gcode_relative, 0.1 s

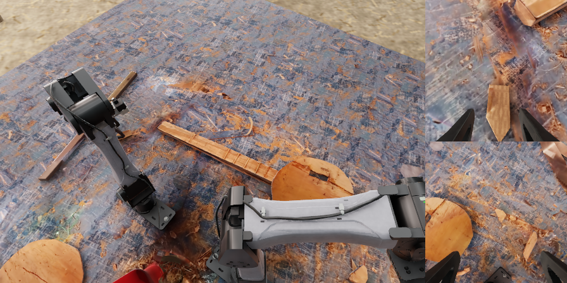R 162 -407 292, 32 -30 -90, -72 -70 -2, 92. L 145 437 39, 52 -23 -82, -42 -91 -1, 54. Camera -156 -194 844, 46 33 -82, 58 -81 0

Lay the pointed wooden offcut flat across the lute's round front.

T2 G91 G1 X-0.5 Y-0.7 Z-3.9 A0.0 B0.0 C0.0 S53.7
